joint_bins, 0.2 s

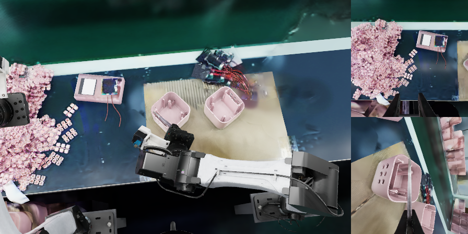R joints 73 102 69 -38 51 -4, 238 7 133, 81 -3 -59, 53 -39 75, 6. L joints 13 78 99 -84 5 11, 277 359 310, 46 2 -89, 1 -100 -2, 26. Camera 1 29 958, 31 -3 -95, -11 -99 0

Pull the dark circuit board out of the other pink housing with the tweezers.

125 110 114 131 119 129 0 128 128 128 128 128 128 71
